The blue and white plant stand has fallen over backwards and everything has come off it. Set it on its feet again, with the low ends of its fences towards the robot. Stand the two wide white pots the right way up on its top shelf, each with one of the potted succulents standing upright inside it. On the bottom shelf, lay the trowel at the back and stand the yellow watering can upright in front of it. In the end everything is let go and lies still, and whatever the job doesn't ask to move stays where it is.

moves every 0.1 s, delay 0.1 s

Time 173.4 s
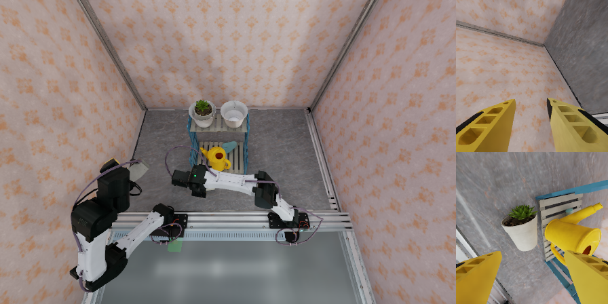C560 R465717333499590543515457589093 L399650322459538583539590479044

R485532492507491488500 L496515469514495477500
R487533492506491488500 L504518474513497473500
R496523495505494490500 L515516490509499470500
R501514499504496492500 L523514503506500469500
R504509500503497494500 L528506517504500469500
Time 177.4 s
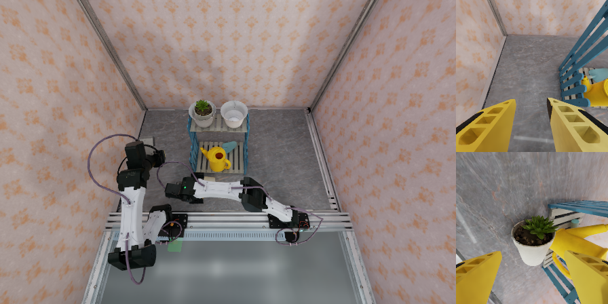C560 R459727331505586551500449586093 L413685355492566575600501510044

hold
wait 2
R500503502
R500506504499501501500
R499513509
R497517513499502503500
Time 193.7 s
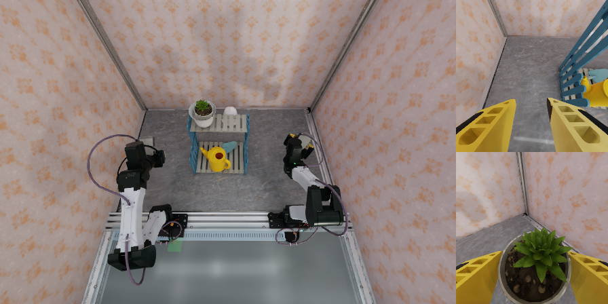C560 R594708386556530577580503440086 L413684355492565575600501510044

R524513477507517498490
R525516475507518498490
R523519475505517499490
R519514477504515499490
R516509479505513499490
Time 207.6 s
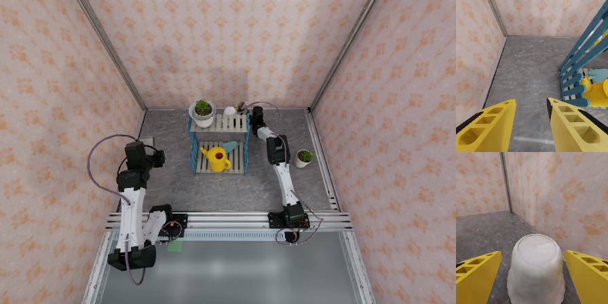C560 R500726454415508552552497585093 L413684355492565575600501510044

R496514509494504497500
R497513507495504497500
R497513507495504497500
R496513507495504497500
R495514508495504498500
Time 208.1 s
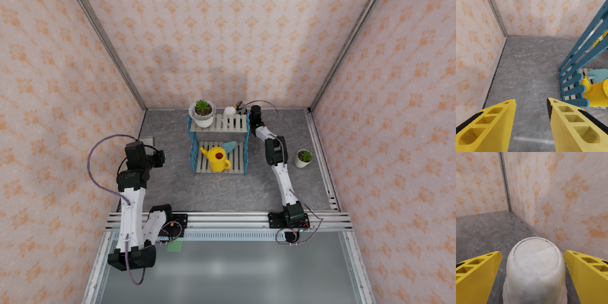C560 R498727456415508552552497585093 L413684355492565575600501510044

R497514506495504498500
R499514504494504497500
R501514503494504497500
R503511504495504498500
R503510504496503498500
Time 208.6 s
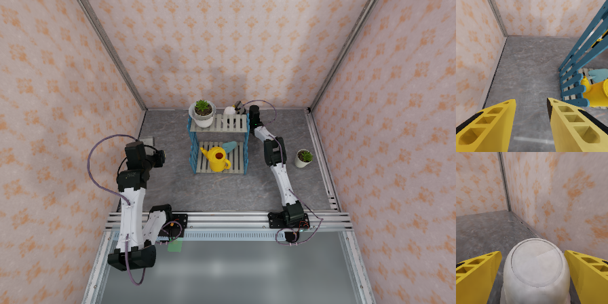C560 R496728457415509552552497585093 L413684355492565575600501510044

R503510503496503498500
R502509503496503498500
R502507502497502498500
R501504501
hold
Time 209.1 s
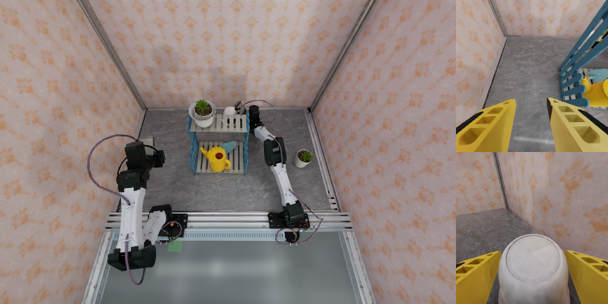C560 R497730458417512554555500584093 L413684355492565575600501510044

hold
R499498500
R499498500
R499498500
hold
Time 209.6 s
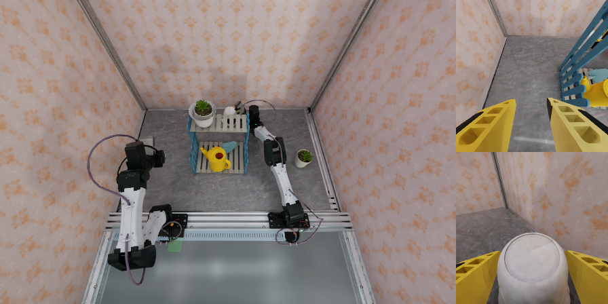C560 R497731458417513554555501583093 L413684355492565575600501510044

hold
hold
hold
hold
hold
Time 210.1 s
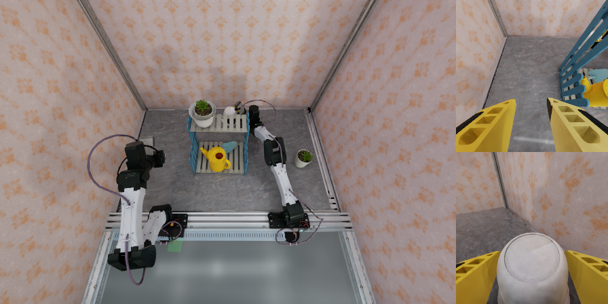C560 R497731458417513554555500584093 L413684355492565575600501510044

R500498499501500500493
R500499499500500501493
R500499499500500501486
R500499499500500501486
R500499499500500501493
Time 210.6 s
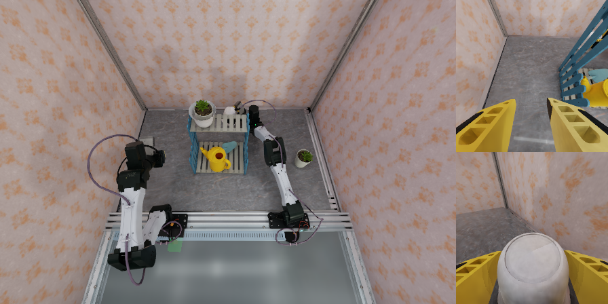C560 R497731458417513554555500584089 L413684355492565575600501510044

R500499500500500500493
R500499500500500500493
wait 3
R500496500 L504496502502501499500
R500493500 L508492505503502497500
R501484500 L518482511507504495500
R501476500 L527471516510505492500
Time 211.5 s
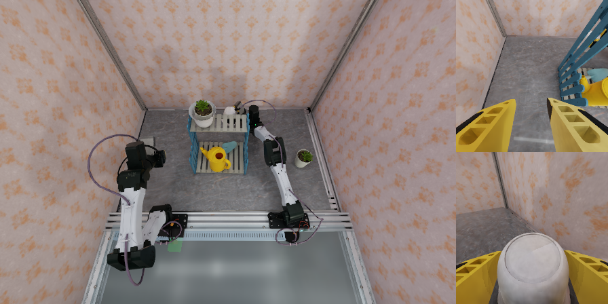C560 R497731458417513554555500584089 L414684355494565575600500508044

R503469499 L532460519514505490500
R505462498499499500490 L531456521515504489500
R505461498 L522464517512501490500
R508457497498499500490 L521464516512501490500
R512453495498498500490 L523462516512501489500
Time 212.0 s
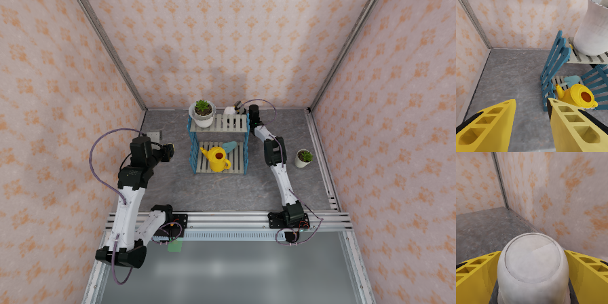C560 R497730458417515554555501584089 L427674360509557582599489497044

R512453495 L520465514511501491500
R513451494499497501490 L521462514512501490500
R518453494498497501490 L522460514512500489500
R519458494498497501490 L520464513511500490500
R521459493497497501490 L521460513511500489500
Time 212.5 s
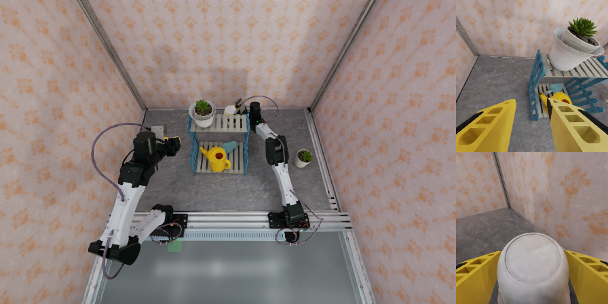C560 R498725456416517552553505584089 L437665363520549585597479489044

R521459491497497501490 L522459513511500488500
R518460491497497501490 L520462511511500489500
R520457489497496502490 L522460511511500488500
R523455488497496502490 L524460512511500488500
R521458488497497502490 L521462512510500489500
